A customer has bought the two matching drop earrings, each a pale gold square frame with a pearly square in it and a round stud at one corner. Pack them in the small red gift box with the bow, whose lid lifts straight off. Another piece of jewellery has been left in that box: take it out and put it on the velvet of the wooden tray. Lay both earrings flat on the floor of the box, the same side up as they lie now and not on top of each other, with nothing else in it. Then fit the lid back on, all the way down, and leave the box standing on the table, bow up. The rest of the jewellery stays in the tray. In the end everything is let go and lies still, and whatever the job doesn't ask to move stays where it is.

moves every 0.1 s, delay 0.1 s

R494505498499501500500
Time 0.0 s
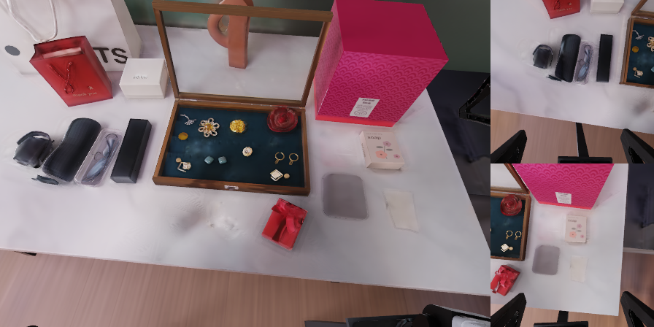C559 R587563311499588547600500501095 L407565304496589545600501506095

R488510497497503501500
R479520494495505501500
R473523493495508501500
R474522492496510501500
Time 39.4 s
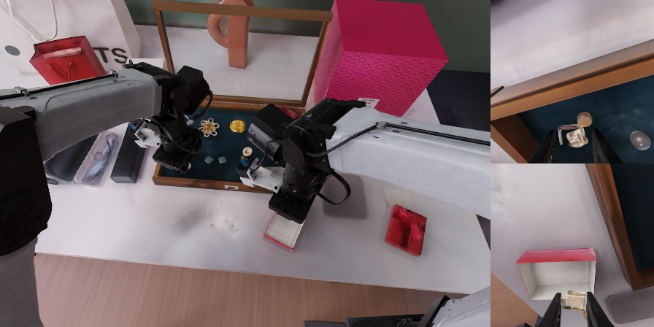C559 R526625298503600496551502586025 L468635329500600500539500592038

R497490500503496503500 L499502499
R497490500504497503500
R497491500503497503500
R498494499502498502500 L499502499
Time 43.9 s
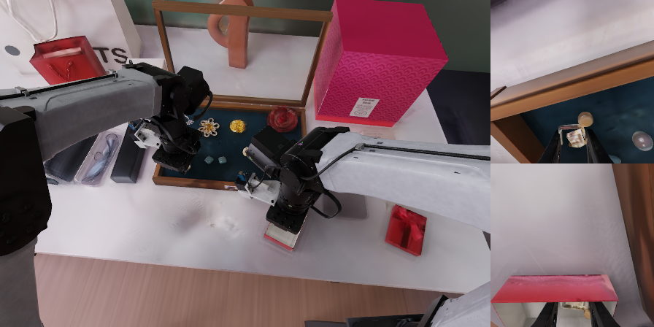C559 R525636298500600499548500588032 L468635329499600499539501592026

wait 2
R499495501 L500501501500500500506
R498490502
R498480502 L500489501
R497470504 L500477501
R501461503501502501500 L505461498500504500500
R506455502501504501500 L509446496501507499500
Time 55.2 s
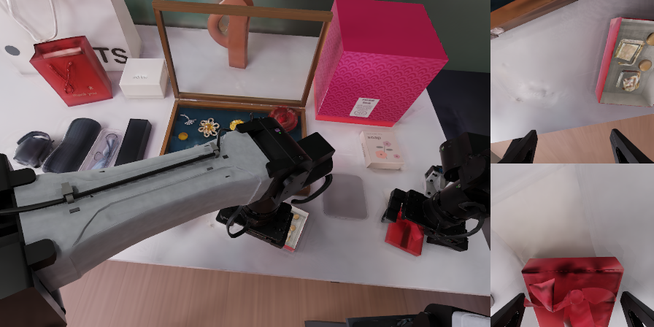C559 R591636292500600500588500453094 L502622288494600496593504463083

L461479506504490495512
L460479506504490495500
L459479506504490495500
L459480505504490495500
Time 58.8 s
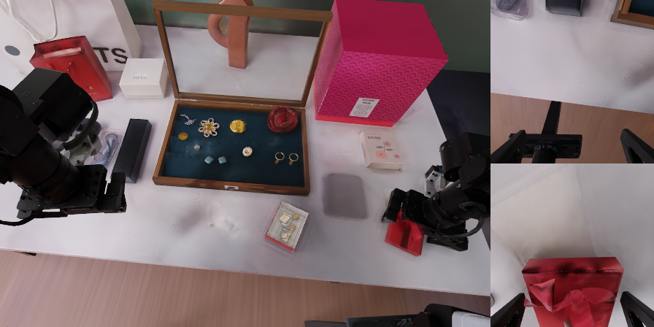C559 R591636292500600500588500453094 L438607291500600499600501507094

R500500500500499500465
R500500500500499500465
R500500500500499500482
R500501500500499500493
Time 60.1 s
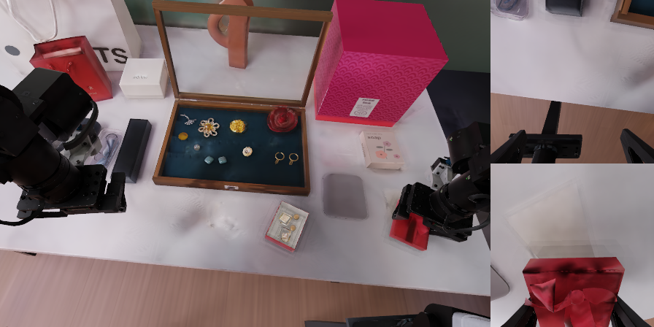C559 R590626295501600504589501454067 L438607291500600499600501507094

R458474485496502500490
R454489481494503501490
R469495484495506500490
R471494490498507500490
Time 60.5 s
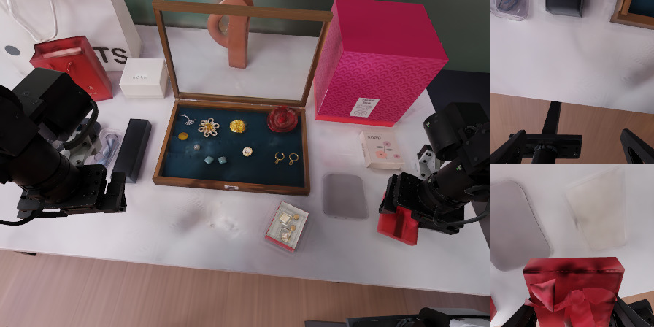C559 R576620293500600500591501459067 L438607292500600499600500507094

R467494493499507500490
R458494494500505500490
R470495496501506500490
R471497496500508500490
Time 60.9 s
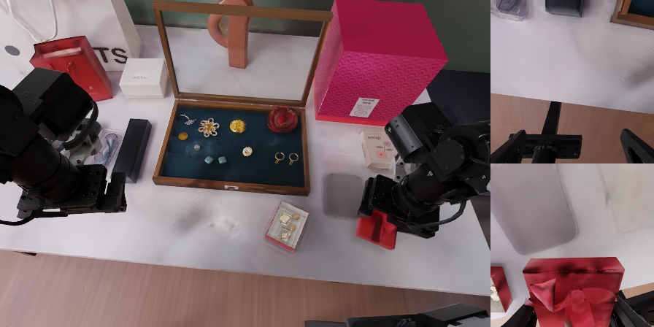C559 R564619291499600501591501459067 L438607292500600499600500507094

R468499496499508499490
R458499496499506499490
R470499497500506499490
R471499498501507499490
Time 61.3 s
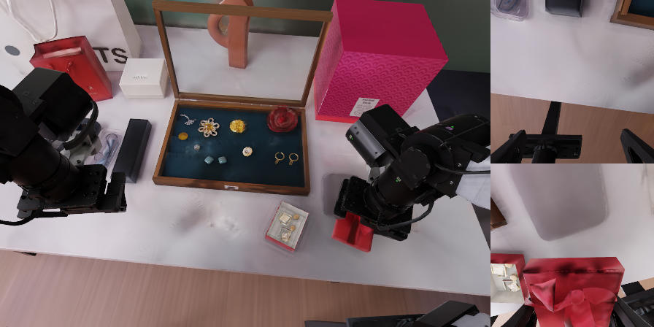C559 R552619290499600499591500458067 L438607292500600499600500507094

R467499498501507500490
R457500498501505500490
R469500499501505500490
R472501500506506502490
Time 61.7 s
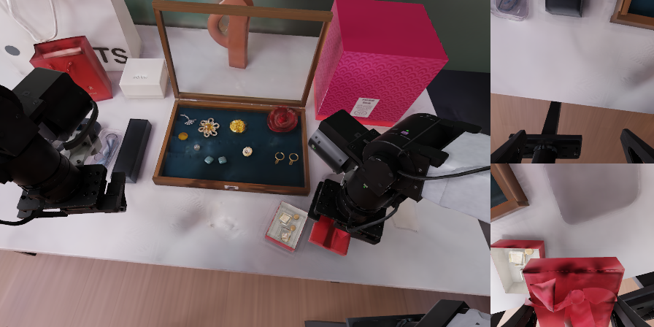C559 R541619289500600498591500458067 L438607292500600499600500507094

R473501501509506503490
R471501500511505504490
R476501502511505503490
R482502503511506503490
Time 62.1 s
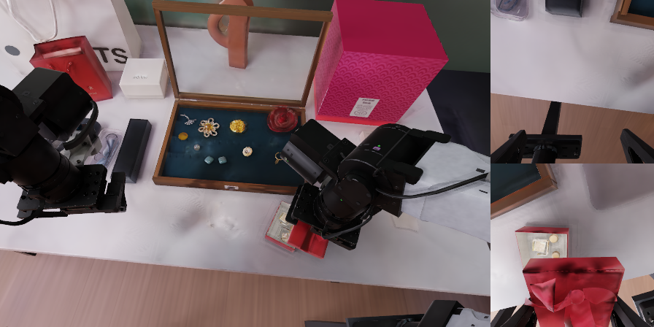C559 R532619288495600505590506457067 L438607292500600499600500507094

R487503503510505502490
R490503502509504501490
R492501503509504502490
R493501503508504502490
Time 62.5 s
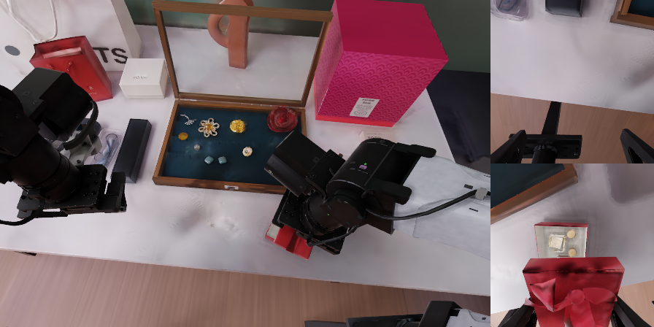C559 R527620288493599511589511456067 L438607292500600499600500507094

R494501503508503501490
R493500503508503501490
R495500502507503501490
R499501502506503501490
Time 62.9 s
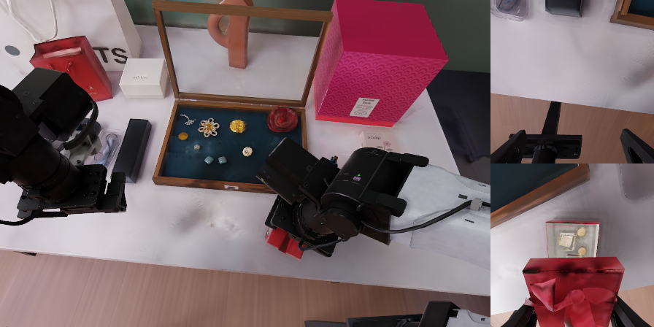C559 R524620288491598516589515456067 L438607292500600499600500507094

R502501502505503500490
R502500502504502500490
R502498502504502500490
R502499501504502500490
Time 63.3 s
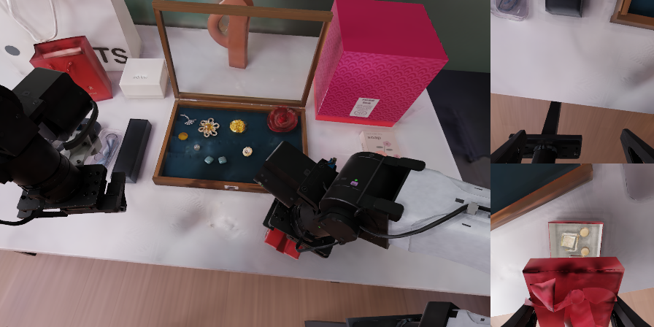C559 R524620288492598517588515455067 L438607292500600499600500507094

R502499501503502500490
R502499501
hold
hold
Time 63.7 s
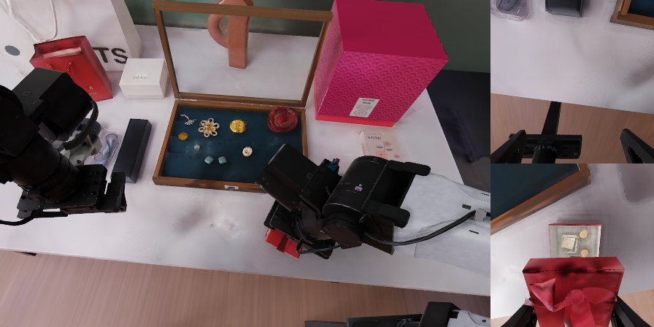C559 R525620288492598520587517454067 L438607292500600499600500507094

hold
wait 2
R504509504
R508517509
R507519509
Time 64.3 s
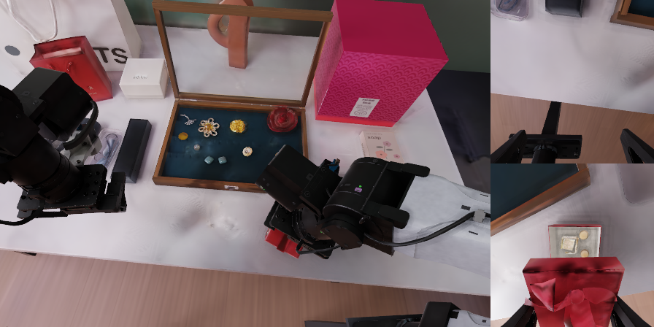C559 R525621289492598520587517454067 L438607292500600499600500507094

R503517508
R497516505500497501490
R497517503499497500490
R498514502
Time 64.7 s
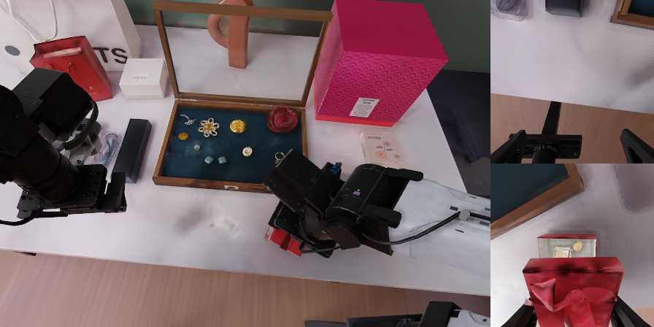C559 R527626290492597521587517453067 L438607292500600499600500507094

R498509502
R498506502
R499505501
R499505504
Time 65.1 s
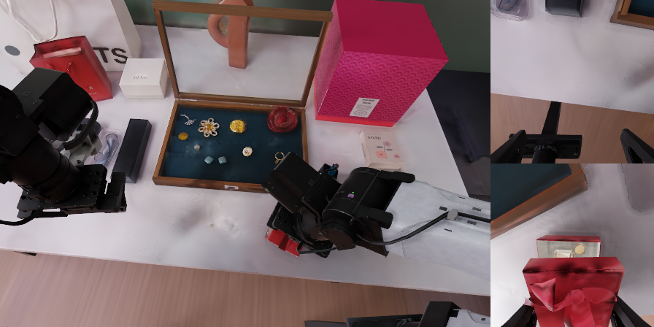C559 R527627291491597522587518454067 L438607292500600499600500507094

R499505507
R497504509
R494500510
R492498511498498501490
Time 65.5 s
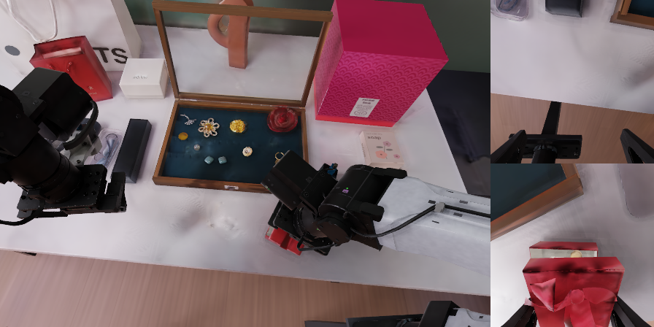C559 R528629292494598520587515454067 L438607292500600499600500507094

R492499510497499501490
R493501508493499499490
R495503506490499498490
R497504504488498496490
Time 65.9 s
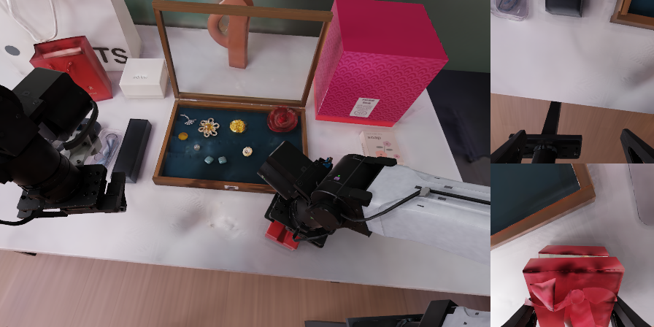C559 R526630295494598517587513453067 L438607292500600499600500507094

R499505500487498496490
R500506496486498496490
R500506494487498496490
R500505493489499497490
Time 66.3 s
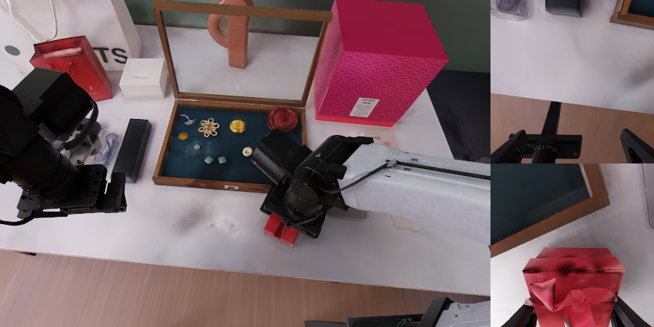C559 R525632297498600507588505452067 L438607292500600499600500507094

R500503491491499497490
R501501493494499498490
R501501494495499499490
R500501495495499499490
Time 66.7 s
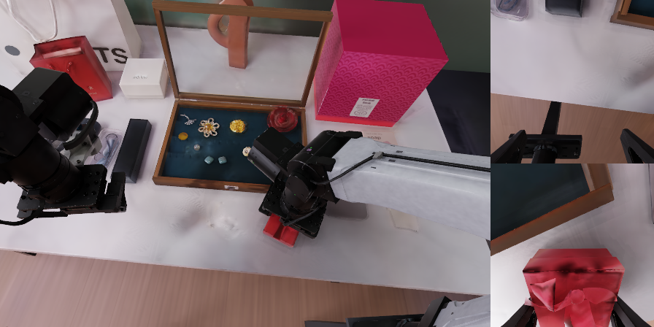C559 R525632296499600504588502452067 L438607292500600499600500507094

R500501495496499499490
R500500495496499499490
R500500496496499499490
R500500497496500500490
R500500498
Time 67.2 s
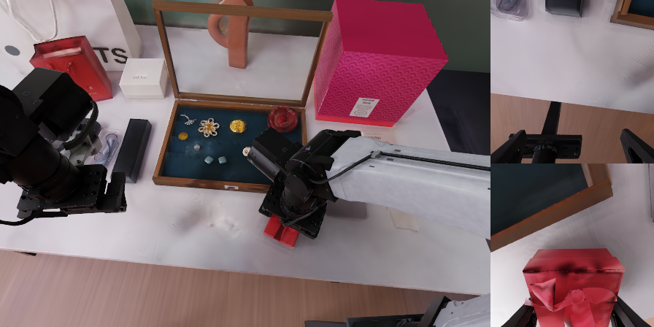C559 R525633295500600501588500453067 L438607292500600499600500507094

hold
hold
hold
hold
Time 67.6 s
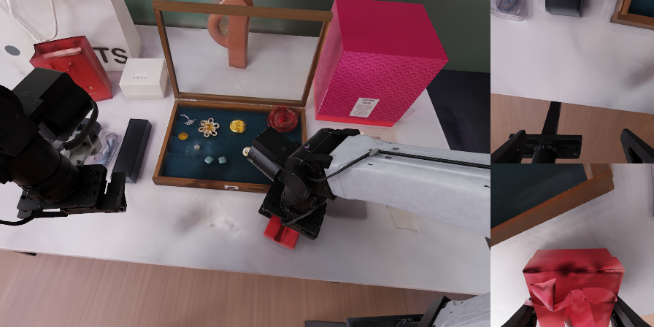C559 R525633295500600499588500453067 L438607292500600499600500507094

hold
R500502501
R500503500
R500504500
R500505500
R500505500
R500505500
R500503500501500500529
R501502500501500500529
R501498499501500500518
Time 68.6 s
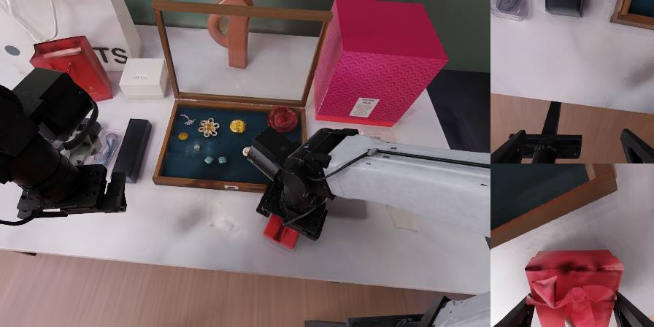C559 R525633295499600499588500453085 L438607292500600499600500507094

R501493499
R502479499
R502465499
R509448492
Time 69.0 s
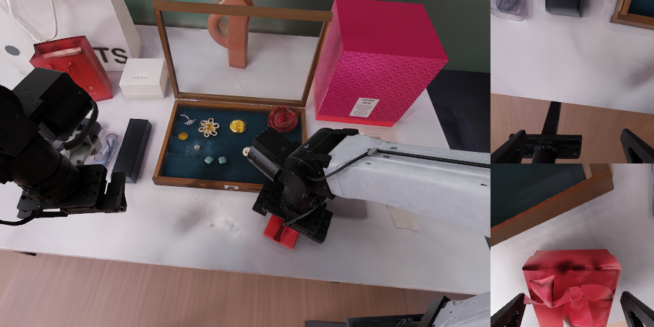C559 R525631295501600498588499453094 L438607292500600499600500507094

R517436483
R526442474
R529452470
R523472477498500497500
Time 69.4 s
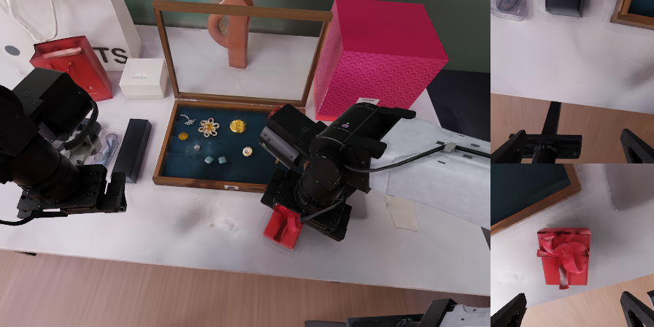C559 R530614290497600502588503453094 L438607292500600499600500507094

R515486486498500497500
R508493493
R504495497
R502495498
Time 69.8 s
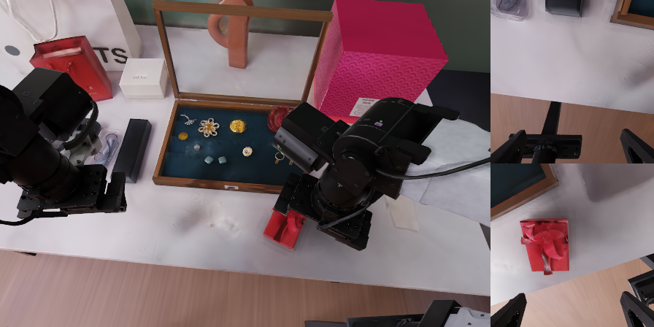C559 R533612287500600499588500453094 L438607292500600499600500507094

R502495499
R501495499
R501495500
R500495501
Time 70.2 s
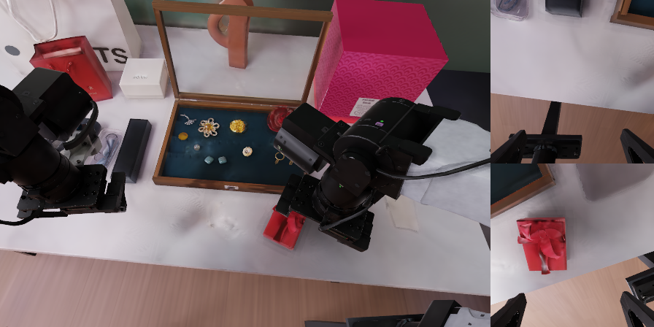C559 R533611286500600499588499453094 L438607292500600499600500507094

R500497502
R500498502
hold
hold
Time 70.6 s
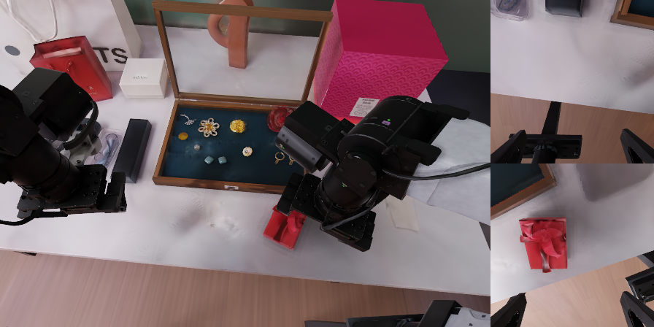C559 R533610287500600499588500453094 L438607292500600499600500507094

hold
hold
hold
hold
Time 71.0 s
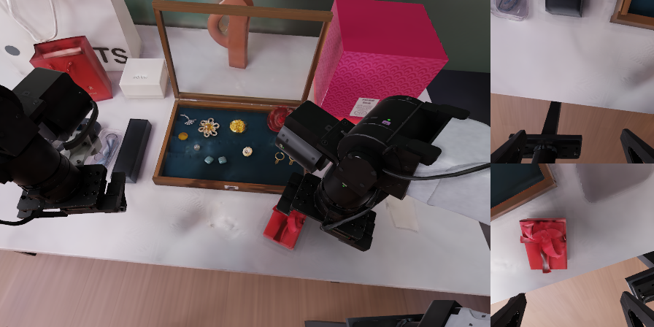C559 R533610287500600500588500453094 L438607292500600499600500507094

hold
hold
hold
hold
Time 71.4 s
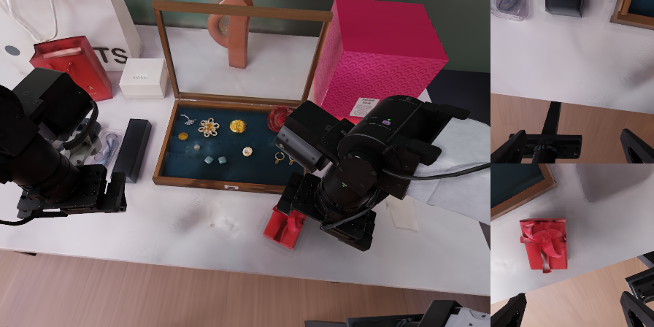C559 R533610287500600500588500453094 L438607292500600499600500507094

hold
hold
hold
hold
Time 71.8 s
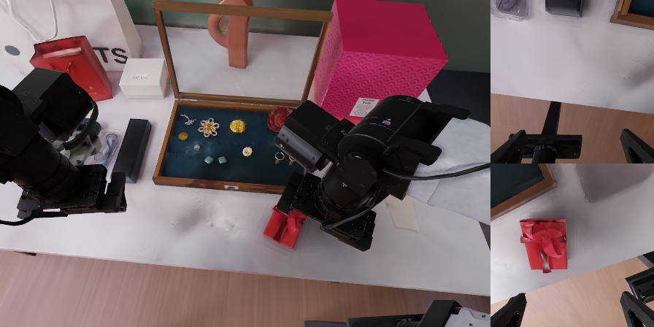C559 R533610287500600500588500453094 L438607292500600499600500507094

done
